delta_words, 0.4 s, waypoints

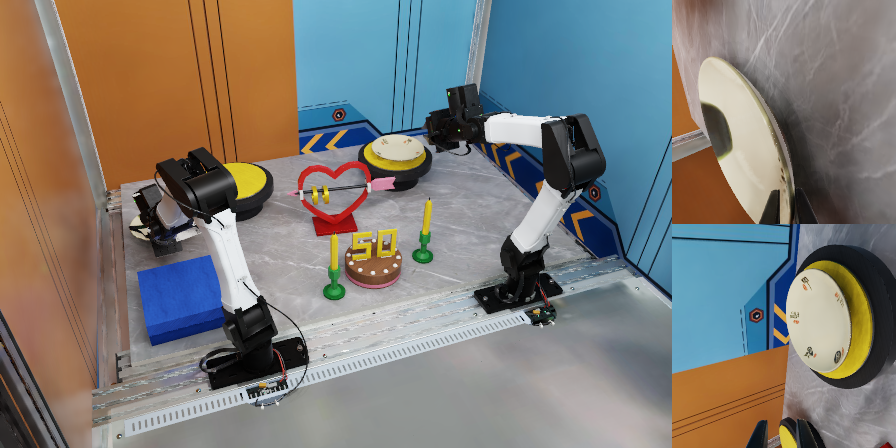R 235 698 1323, -38 46 80, 20 89 -42, 18. L -434 895 1129, -28 68 68, 26 74 -63, 10. Camera 920, 0 60 80, 100 0 0

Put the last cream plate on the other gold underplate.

R right 0 tipaway 0 close 1 L right 1 up 26 away 2 tipaway 1 close 10
